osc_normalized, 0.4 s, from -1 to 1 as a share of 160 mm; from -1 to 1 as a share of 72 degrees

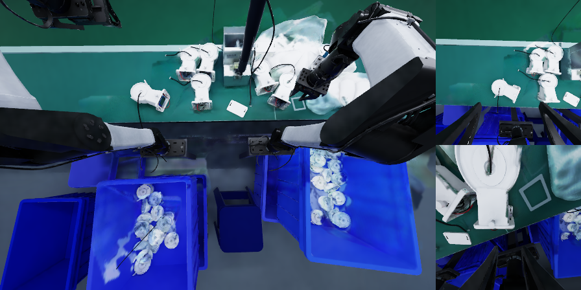R 185 -321 119, -2 4 -100, -46 -89 -2, 39. L 277 299 316, 49 2 -87, 3 -100 0, 95. Camera -84 3 569, 17 -1 -99, -2 -100 0

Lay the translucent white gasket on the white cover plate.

[-0.025, -0.363, -0.137, -0.004, 0.000, -0.499, 0.41, 0.000, 0.000, 0.000, 0.000, 0.000, 0.000, -1.00]
